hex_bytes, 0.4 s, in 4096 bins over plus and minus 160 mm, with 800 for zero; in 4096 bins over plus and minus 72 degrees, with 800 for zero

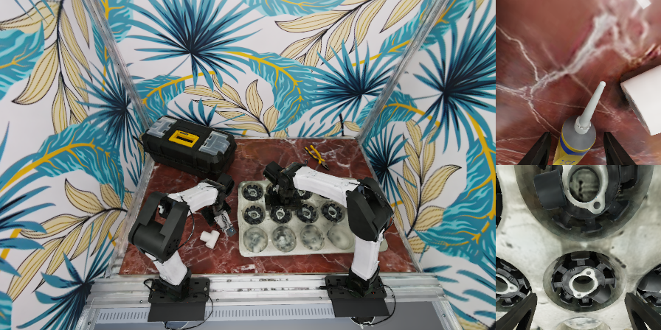R 148 804 405, -1 100 0, 100 1 4, 92. L -115 842 377, -6 100 6, -78 -1 -63, 51. Camera 862, 1 79 62, 100 -2 0

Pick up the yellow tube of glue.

7F78058028008008000008008027FF800800800755
